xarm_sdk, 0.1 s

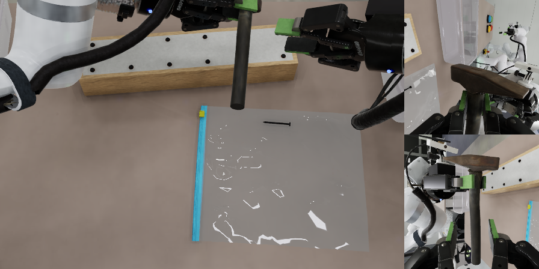R 467 -139 258, 37 85 -37, 7 -42 -91, 45. L 540 -85 230, -3 -96 -28, -4 -28 96, 23. Camera 15 -10 854, 45 -1 -89, -1 -100 0
right.set_servo_cartesian([467.4, -139.4, 258.3, -111.9, -12.2, -18.5])
right.set_gripper_position(439)
left.set_servo_cartesian([539.9, -85.1, 229.7, 106.1, -1.7, -2.0])
left.set_gripper_position(218)

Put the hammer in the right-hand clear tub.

right.set_servo_cartesian([471.3, -135.0, 256.4, -111.8, -12.5, -18.8])
right.set_gripper_position(440)
left.set_servo_cartesian([540.4, -81.8, 237.3, 104.6, -1.7, -1.5])
left.set_gripper_position(0)
